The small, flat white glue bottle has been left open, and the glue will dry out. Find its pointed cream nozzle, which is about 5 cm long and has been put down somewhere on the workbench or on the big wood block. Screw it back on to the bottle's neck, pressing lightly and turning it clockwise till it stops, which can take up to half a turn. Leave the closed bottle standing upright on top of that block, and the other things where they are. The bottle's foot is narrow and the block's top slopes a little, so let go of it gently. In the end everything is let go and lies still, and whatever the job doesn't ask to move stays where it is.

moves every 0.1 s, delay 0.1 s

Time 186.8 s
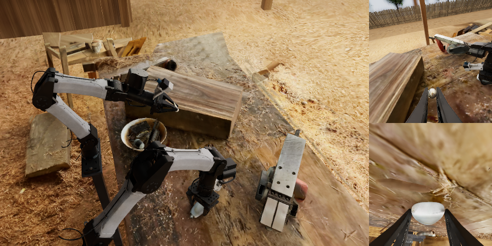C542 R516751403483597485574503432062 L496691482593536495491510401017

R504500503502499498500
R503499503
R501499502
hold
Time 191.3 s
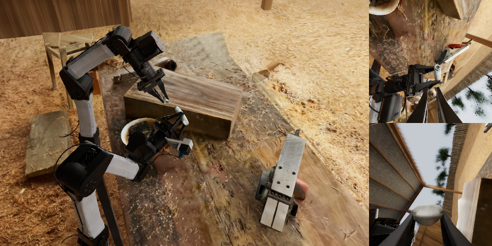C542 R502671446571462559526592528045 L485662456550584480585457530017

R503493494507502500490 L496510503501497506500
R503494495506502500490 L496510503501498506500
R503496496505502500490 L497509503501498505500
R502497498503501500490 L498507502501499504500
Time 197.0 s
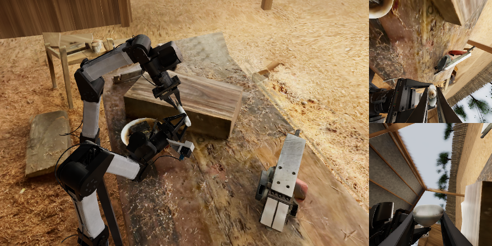C542 R504671444576465556522593528045 L497671458548587487585457530017

R493493502497494510490 L496491495506506483500
R494495504497493512490 L497493497508506484500
R496496505496494513490 L498494499509506484500
R496496505497494513490 L499494499509506483500
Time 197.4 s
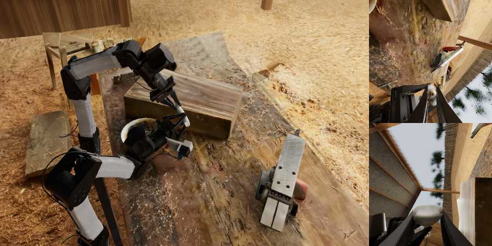C542 R504671443577476559511596524045 L497670457561579489578443524017

R496496505497494513490 L499494499510506482500
R497495504497494513490 L500493498510506482500
R497494503497494514490 L501492497510506482500
R497494503497494514490 L501491496510507482500
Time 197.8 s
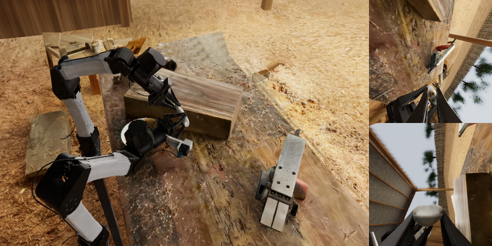C542 R503671444577490563498598518045 L497670457572569493569429517017

R496494503497494514490 L500492496510507482500
R496494503498494514490 L499492497511507482500
R496494503498494514490 L499491496511507481500
R496493502499495514490 L500491496511508481500
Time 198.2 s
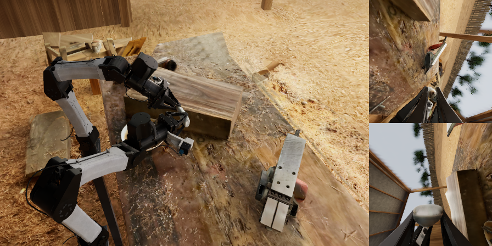C542 R504672444575508566482598509045 L497671458583556495556417507017

R495492501499495513490 L500489495511508481500
R495491501499496513490 L500488495511508481500
R495490501499496513490 L500488495511508480500
R495490501500496514490 L500488495512507480500
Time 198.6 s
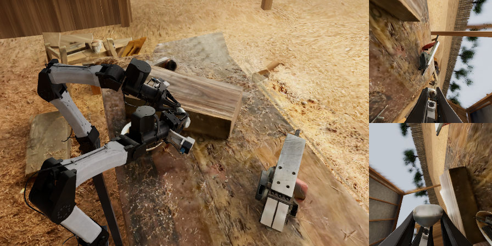C542 R504673444572520566471596502045 L498671457589544494545411501017

R500500500500500500490 L500500500500500500500
R500500500500500500490 L500500500500500500500
hold
R498497502 L497498502
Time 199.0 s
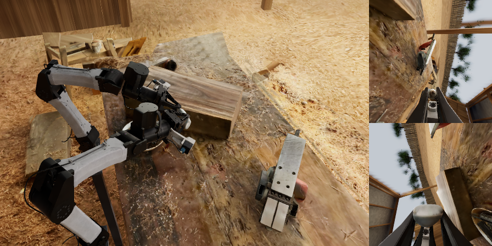C542 R504674443571525565467595500045 L498672457590542493542409499017

R498496503 L497497502
R498496503 L497497502
R498496503 L498497501498500497500
R498496503 L499498499497500497500
R498496503 L499497499497500497500
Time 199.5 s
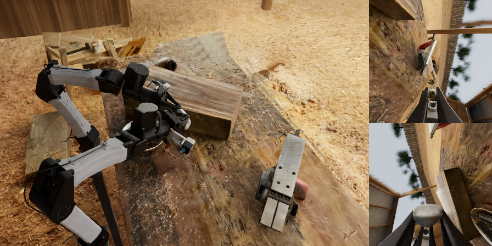C542 R504674443571525565467595499045 L498673457591542493542409500017

R499495503 L499496499498500497500
R499495503502499500490 L499496499499501496500
R499495503501499501490 L499496500500501495500
R499495503500498504490 L499495499501501493500
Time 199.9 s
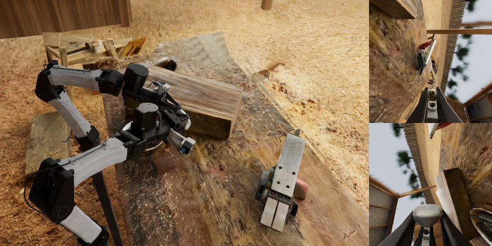C542 R504674443571526565467594498045 L498673457591540493540408501017

R498495503499498506490 L499495499502502492500
R498494503499498508490 L499493499503502490500
R498495502499497510490 L499494499505503489500
R500500500500500500490 L500500500500500500500
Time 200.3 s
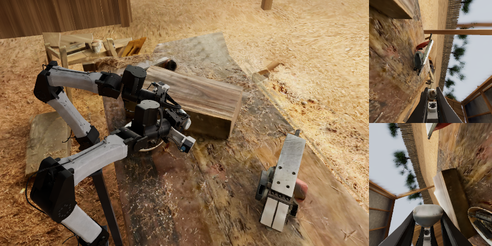C542 R504674443569532564463593494045 L498673457594534493534406501017

R500500500500500500490 L500500500500500500500
hold
hold
hold
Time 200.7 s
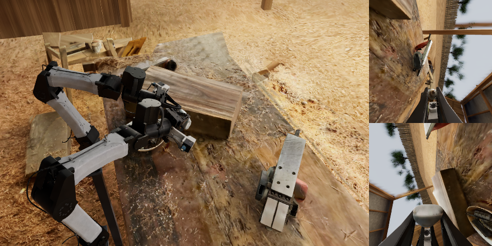C542 R504674443569532564463593494045 L499673457594534494534406501017

L498498502
L497498504
L496498506
L495497508
L495498508
L496498507
R501499498 L497499506
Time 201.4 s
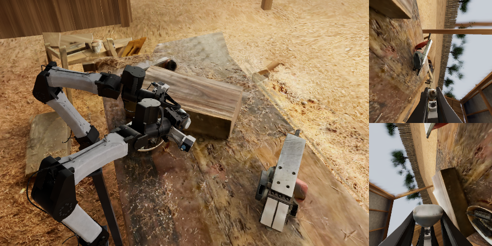C542 R504674444569532565463593494045 L498673457594534492534406501017

R501500498 L497499506
R501500498 L497499506
R501500498 L497499506
R501500498 L497499505
R501500498 L497499503
R502500497 L498500503
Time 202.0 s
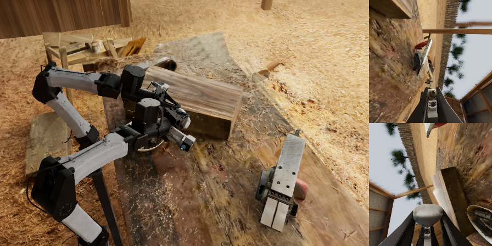C542 R503673444569532566463593494045 L498672458594534492534406501017

R502501497 L498500502
R503501496
R503501496
R503501497
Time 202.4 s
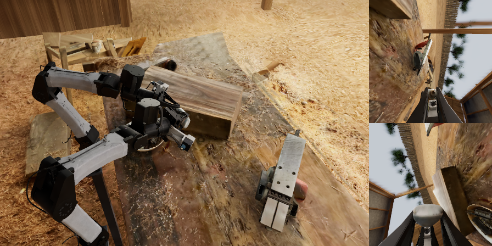C542 R503673444568531566463593494045 L497672458594534492534406501017

R502501497
R502501498
R502501498
R502501498
R501501498
R501501499
hold
R501501498
R501501498
R501501499
R501501499
R501501499
R501501499 L500500502
L499500504
L499499505
L498499507
R502500499 L498499506
R502501499 L498499505
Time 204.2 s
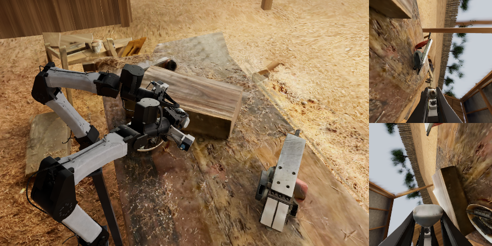C542 R503673444568532566463593494045 L497672458593534490534406501017

R502500498 L499499505
R502500498 L499499505
R502500498 L499499505
R502500498 L499499505
R502500498 L499499505
R502500498 L499499505
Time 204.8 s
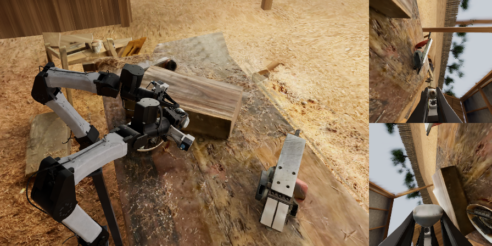C542 R502673445568532566463593494045 L497672458593534490534406500017

R502500498 L499499505
R502500498 L499499504
R502500498 L500499504
R502500498 L500499504
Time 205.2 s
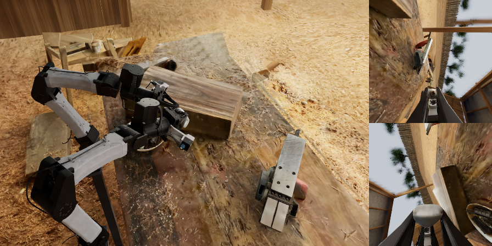C542 R502673445567532567463593493045 L496672458593534490535406500017

R502500498 L500499504
R502500498 L500499504501497500500
R503500498 L500500504502495500500
R503500498 L500500504502494500500
R502500498 L500499504503493500500
R502500498 L500499504503494500500
R502500498 L500500504502495500500
R502500498 L500500504501495501500
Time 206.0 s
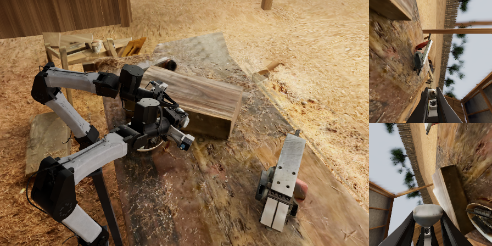C542 R502673445567532567463593494045 L496672458594534492534406500017

R502500498 L500500504501496501500
R502500498 L500500504501496501500
R502500498 L500500504501496500500
R502500498 L500500504501496501500
R502500498 L500500504501496501500
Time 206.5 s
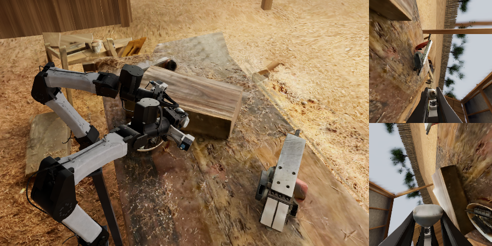C542 R502673445567532567463593494045 L496672458594534493534406500017

R502500498 L500500504501496500500
R502499498 L500500504501496500500
R502499498500501500528 L501500500501496500500
R502499497500501500528 L503500497501497501500
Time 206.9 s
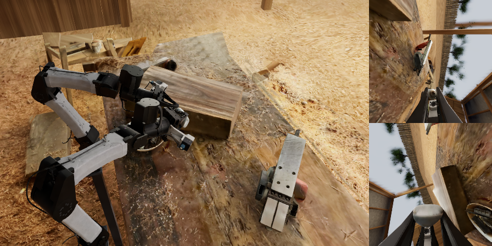C542 R502674445568532567463593494046 L496672458594534494534406500017

R495496491500501500525 L503500498501497500500
R476493496500495500500 L504496492
R460489491500492501500 L505493488498503497500
R452492484499491502500 L506493486498505497500
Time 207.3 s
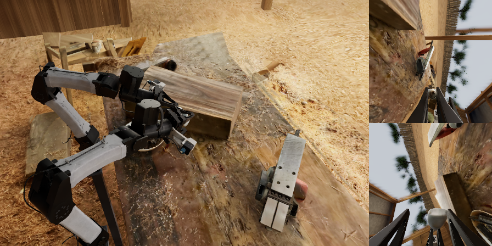C542 R503667436575527560466594500071 L496674462593537503537407500017

R453501484497491503500 L509496492503507499500
R458509488496491504500 L512498500509509501500
R470518500495491505500 L515500515519511503500
R479523508494491506500 L516502526526513505500
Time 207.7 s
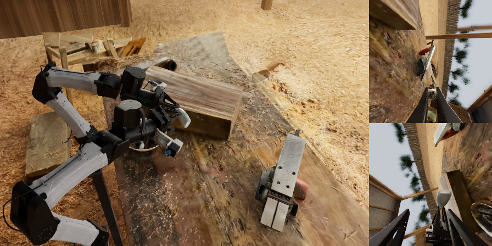C542 R494661428575524561468595502071 L498675464592539501539408493017

R485523514494491506500 L514505533530516506500
R486522515495491505500 L513508532532519508500
R486519516496491504500 L510510533533522508500
R486518516496491504500 L509510534533524508500
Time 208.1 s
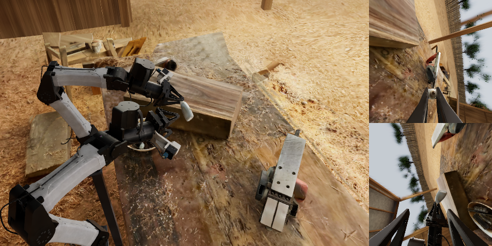C542 R494663428575527560466594500071 L501678479589546507545418464017

R488515514497491504500 L505509537533526508500
R491511510498493503500 L504508538532527507500
R494505505499496501500 L500507540532529506500
R497501503 L497508542531530505500
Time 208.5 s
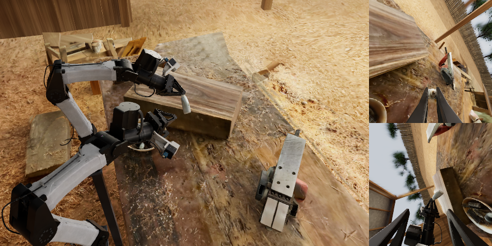C542 R491668431569532565463593495071 L501682500584554507544441432017

L492507544531531504500
L489506545531532503500
L485504546531532501500
L481503546531533499500
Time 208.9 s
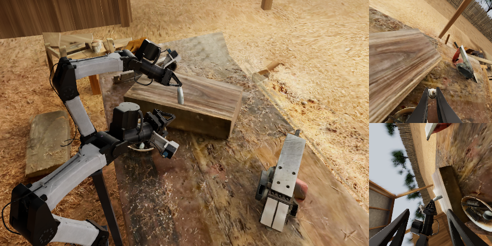C542 R490668431569532565463593494071 L496685520582557506531466411017

L475502547531533496500
L472500546531532494500
L473508538528530493500
L476515530525528492500
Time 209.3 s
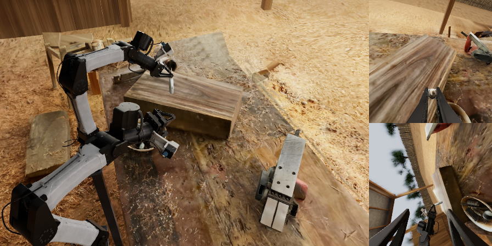C542 R490668431569532565463593494071 L486687539583556506514490402017

L489521511517523492500
L499524498510517493500
L505517490504513494500
L508507490502510494500
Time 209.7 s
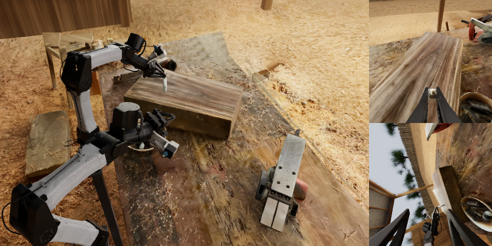C542 R490668431569532565463593494071 L481695543584554502501502400017

L509497493502508493500
L508498493501507494500
L507499493499507495500
L506499492499507495500
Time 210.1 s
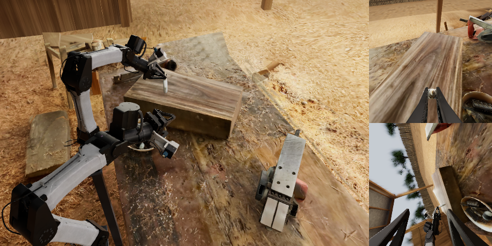C542 R490668431569532565463593494071 L481694543586552501499505400017

L506500493498506496500
L504501495498504497500
L503502496
L501501498
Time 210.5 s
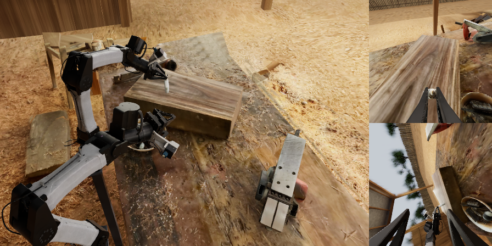C542 R491668431569531565463593494071 L483694542587549497495504400017

L501501499
hold
hold
hold
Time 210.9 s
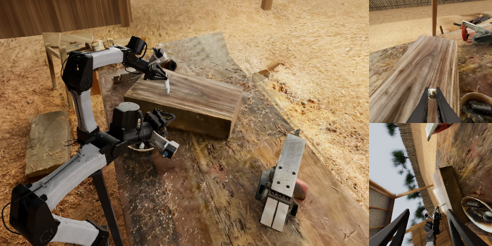C542 R491667431569531565463593494071 L483694542587549496494503400017

hold
L499503500
L499506500
L499509500
L500509501
L500506502
L500506502
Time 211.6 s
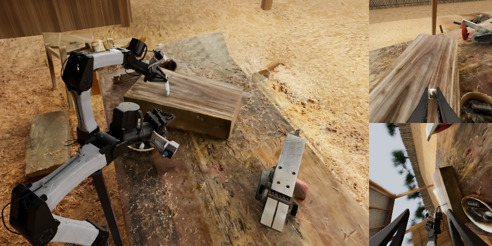C542 R491667431569531565463593494071 L483697541587549496494503400017

L500507501
L500509501
L500500500500500500500
L500500500500500500500
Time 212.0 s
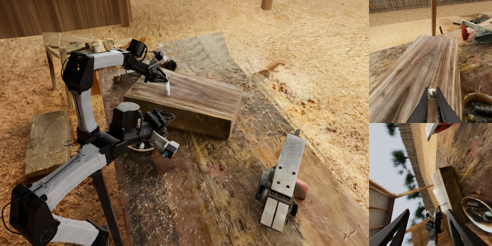C542 R491667431569531565463593494071 L483697542588547496493504400017

hold
hold
L500500500500500501514
L500500500500500501507
